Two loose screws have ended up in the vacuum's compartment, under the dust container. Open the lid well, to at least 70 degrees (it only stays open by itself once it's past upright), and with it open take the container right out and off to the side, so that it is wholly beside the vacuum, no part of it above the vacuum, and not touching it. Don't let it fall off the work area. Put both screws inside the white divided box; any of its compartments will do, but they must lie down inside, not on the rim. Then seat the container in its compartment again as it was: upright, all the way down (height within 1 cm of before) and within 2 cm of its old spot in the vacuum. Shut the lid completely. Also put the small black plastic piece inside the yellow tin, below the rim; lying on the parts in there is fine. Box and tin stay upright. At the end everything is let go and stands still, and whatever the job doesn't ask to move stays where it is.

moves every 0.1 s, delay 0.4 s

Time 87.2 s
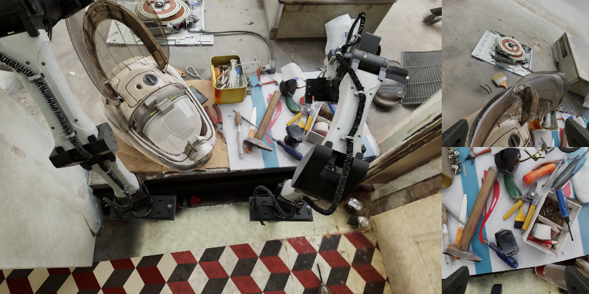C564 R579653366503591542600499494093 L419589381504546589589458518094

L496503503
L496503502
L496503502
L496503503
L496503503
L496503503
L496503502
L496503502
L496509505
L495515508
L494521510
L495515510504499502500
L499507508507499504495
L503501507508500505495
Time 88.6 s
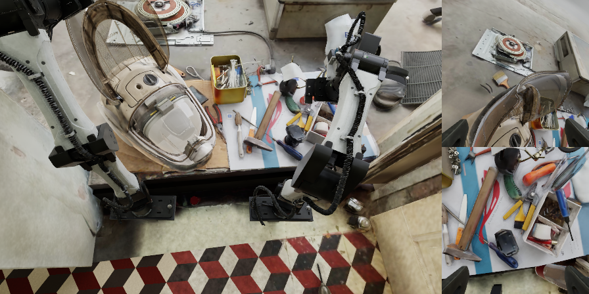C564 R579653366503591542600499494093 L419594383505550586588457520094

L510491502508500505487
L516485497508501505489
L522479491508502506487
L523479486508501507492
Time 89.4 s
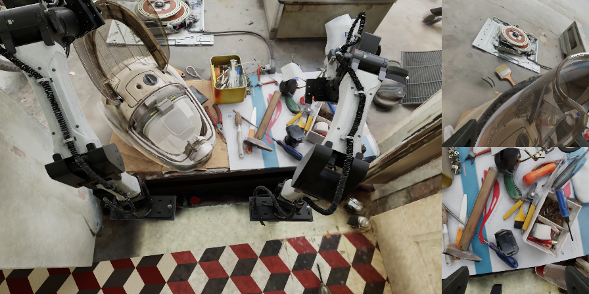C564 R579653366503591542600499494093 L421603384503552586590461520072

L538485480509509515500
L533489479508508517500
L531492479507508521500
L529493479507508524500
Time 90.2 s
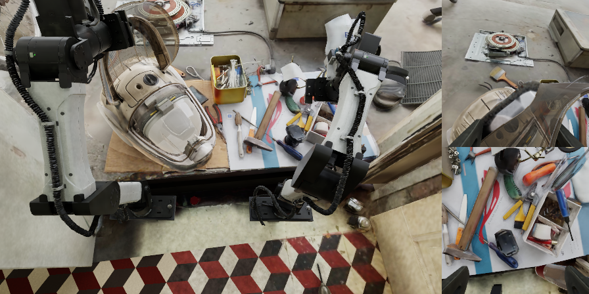C564 R579653366503591542600499494093 L444598372508545589599485499066

L518509480510503535508
L517511482511503535506
L516514484511502534508
L515517484511501532505
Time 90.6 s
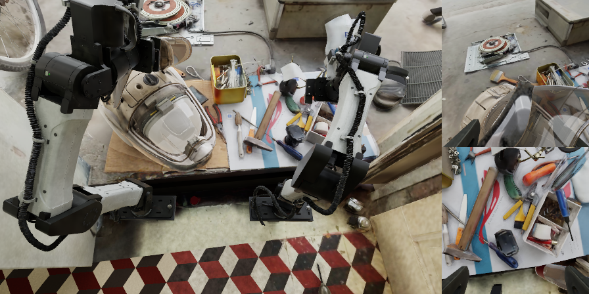C564 R579653366503591542600499494093 L460603362512545589595520477073

L514519486512500530507
L514522487511500529505
L514527489511500529506
L514529490511500528500
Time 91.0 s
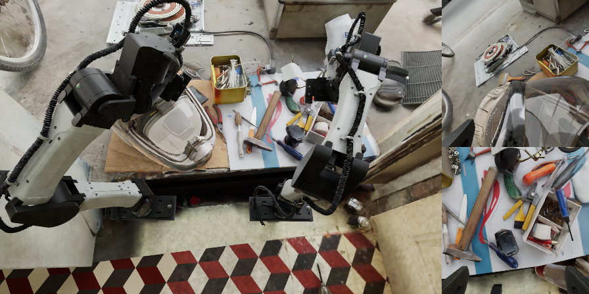C564 R579653366503591542600499494093 L472612355510544589577553465083

L513532491510500526500
L512531492510499523500
L509532493511498518500
L507533494511497515500
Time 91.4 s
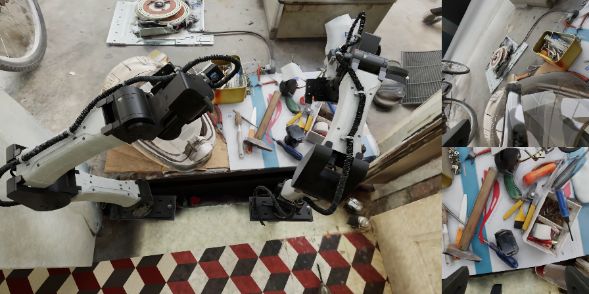C564 R579653366503591542600499494093 L481623350506542591554575462091

L504533495512496510500
L503530497512496506500
L500528499512496502500
L498525500512496500500
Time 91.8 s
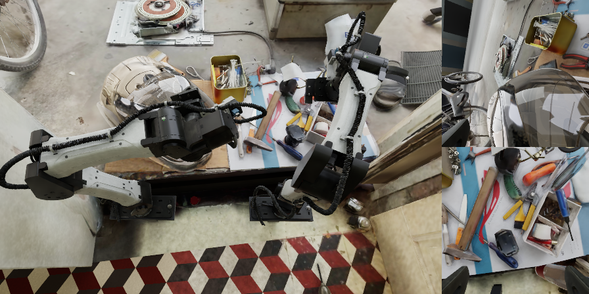C564 R579653366503591542600499494093 L487639347500541591531587461091

L496522502512496499500
L496520502512496498500
L495516503512496498500
L494513503511496498500
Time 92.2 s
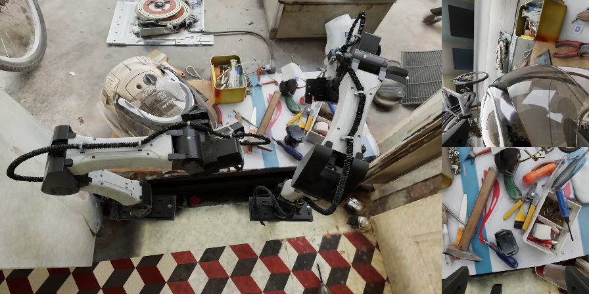C564 R579653366503591542600499494093 L487654345495538592522591464091

L494509504511497498500
L494506504510498498500
L495501504510498498500
L496497503509498499500
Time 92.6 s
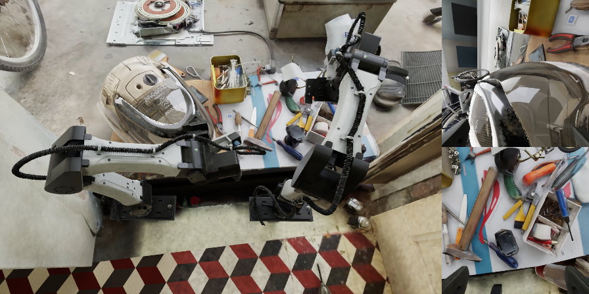C564 R579653366503591542600499494093 L486665346493536593520592466091

L496493501508498500500
L496492498507498501500
L496490492506498502500
L497488487506498502500
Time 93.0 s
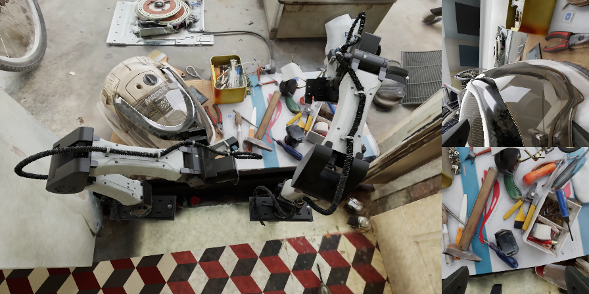C564 R579653366503591542600499494093 L485669346493533594523592469091

L498482481507499503500
L496479479508499502500
L493474477507500503500
L492469476506501503500
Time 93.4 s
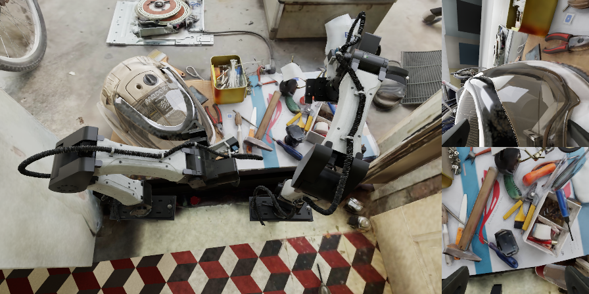C564 R579653366503591542600499494093 L486671344493533594525592469091

L493464477503506502500
L493463479500509502500
L491468485499509503500
L491471490499507503500
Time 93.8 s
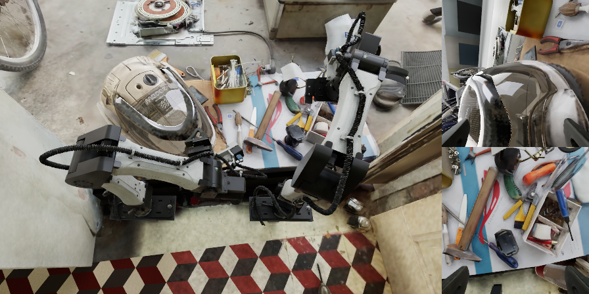C564 R579653366503591542600499494093 L489668336495532594527592470091

L492479496501505506500
L492485498503503508500
L492487500503503508500
L493486500504503507500
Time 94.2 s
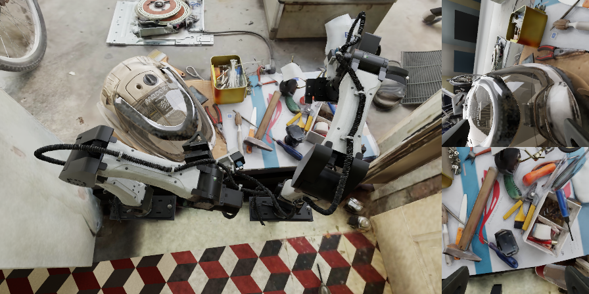C564 R579653366503591542600499494093 L490661331504536593530589465091

L493486500504502506500
L493486500504502505500
L493486500504502505500
L493486500504502505500
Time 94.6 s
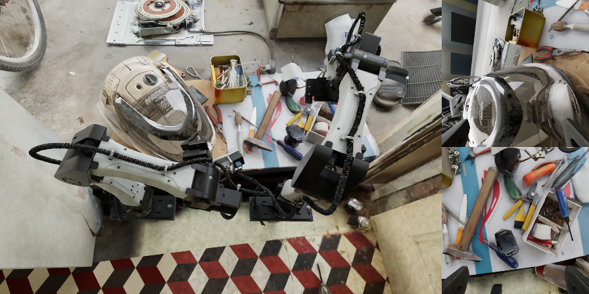C564 R579653366503591542600499494093 L490661330504537593527589464091

L493486500504502505500
L493486500504502505500
L493486500504502505500
L493486500504502505500
L493487501504502504500
L494489502503501504500
L495492502503501503500
L496493502503501504500
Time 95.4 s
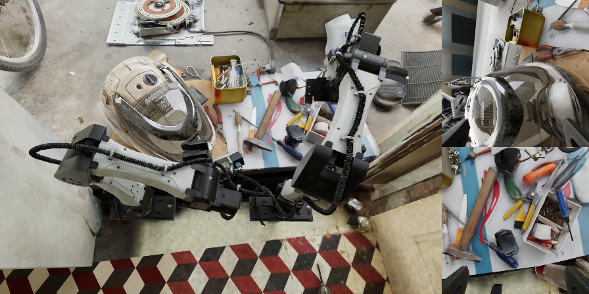C564 R579653366503591542600499494093 L490660330505537593526589463091

L496494502503500504500
L496494502503500504500
L496494502503501503500
L497495502503501503500
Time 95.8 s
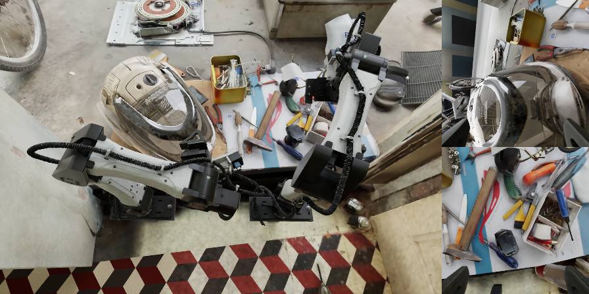C564 R579653366503591542600499494093 L489659330505537593526589463091

L497495502503501503500
L497496502503501504500
L497496502503501504500
L497496502503501503500
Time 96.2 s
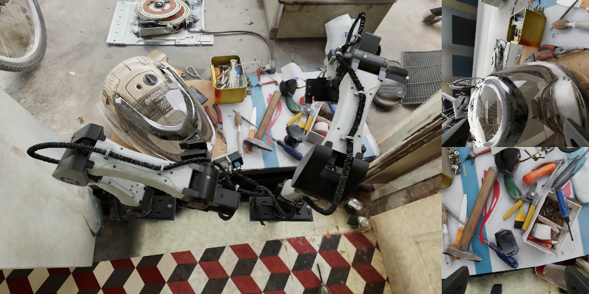C564 R579653366503591542600499494093 L489658330505536593525590463091

L497496502503501503500
L497496502503501504500
L497496502503501504500
L497496502503501503500
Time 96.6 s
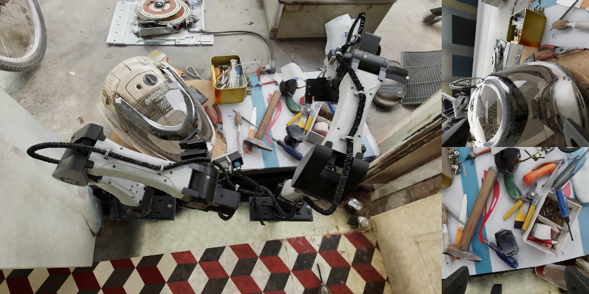C564 R579653366503591542600499494093 L489658330505536593525590463091

L497496502503501503500
L497496502503501503500
L497496502503501504500
L497496502503501504500
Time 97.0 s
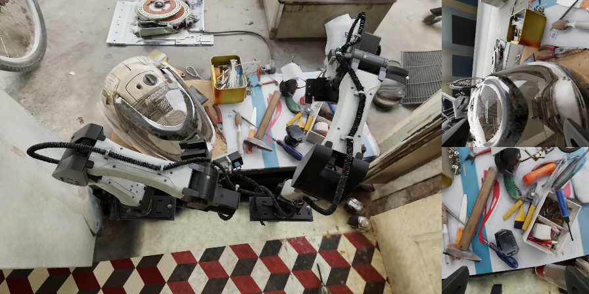C564 R579653366503591542600499494093 L489658330505536593525590463091

L497496502503501503500
L497496502503501503500
L497496502503501504500
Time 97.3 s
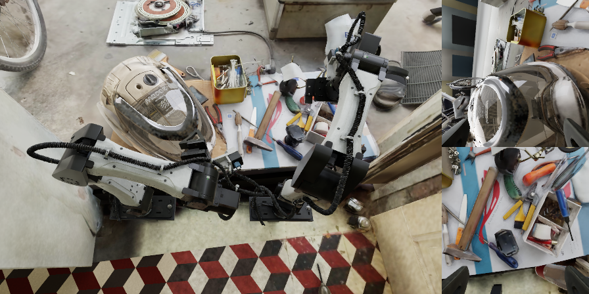C564 R579653366503591542600499494093 L489658330505536593526590463091

done
